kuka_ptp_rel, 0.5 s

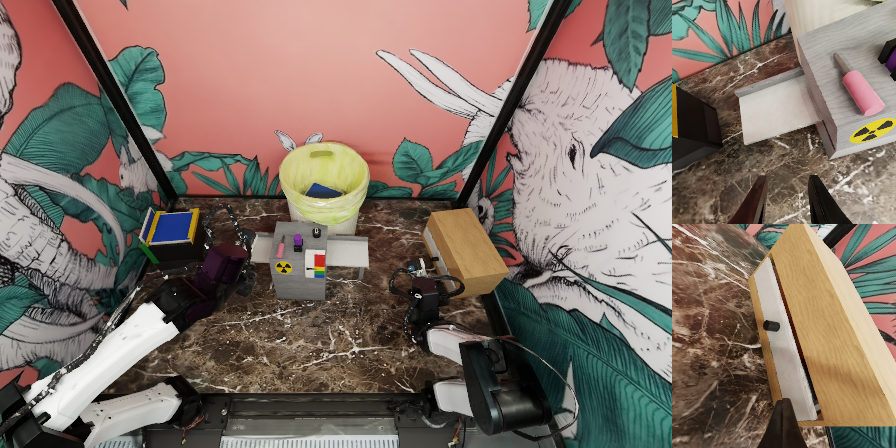R joints 9 76 15 33 35 -28, 323 -356 94, 79 -47 -38, -13 -74 66, 0. L joints -37 62 57 -39 -25 -4, 288 173 239, 77 -7 -64, -28 -93 -24, 31. Camera -122 -35 904, 63 -3 -77, -1 -100 3

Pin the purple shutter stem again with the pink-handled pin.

L: PTP_REL {A1 -8.28, A2 6.86, A3 6.52, A4 -1.39, A5 -4.71, A6 -14.50}
L: GRIP(30.0)
